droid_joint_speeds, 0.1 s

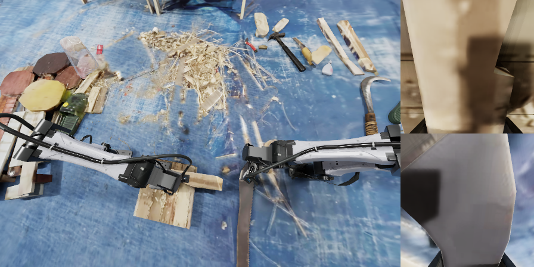R joints 86 93 49 -44 1 -61, 20 -226 27, 1 5 -100, 54 84 5, 48. L joints -104 101 72 -59 0 -11, -76 177 85, 0 -5 -100, -100 4 -1, 64. Camera -90 4 730, 33 6 -94, 8 -100 -3

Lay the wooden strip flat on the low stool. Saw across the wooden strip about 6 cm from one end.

[0.04, -0.17, 0.12, -0.11, 0.03, 0.04, 0.95, -0.01, 0.03, 0.03, -0.02, -0.03, -0.02, 0.74]
